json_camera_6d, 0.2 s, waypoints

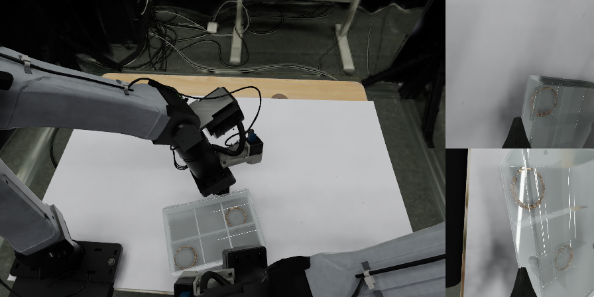R 17 215 510, -28 9 95, -7 -99 8, 0. L 3 91 582, 37 64 68, 37 57 -73, 0. Camera 579, -2 -54 -84
{"right": {"position": [0.017, 0.215, 0.510], "rotation": [-0.956, 0.045, -0.290, -0.070, -0.995, 0.075], "gripper": 0.000}, "left": {"position": [0.003, 0.091, 0.582], "rotation": [0.855, -0.518, 0.024, 0.367, 0.572, -0.733], "gripper": 0.000}}

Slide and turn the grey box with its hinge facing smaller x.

{"right": {"position": [0.080, 0.152, 0.545], "rotation": [-0.910, -0.085, -0.407, 0.027, -0.989, 0.146], "gripper": 0.000}, "left": {"position": [-0.009, 0.080, 0.593], "rotation": [0.675, -0.713, 0.191, 0.565, 0.332, -0.755], "gripper": 0.000}}
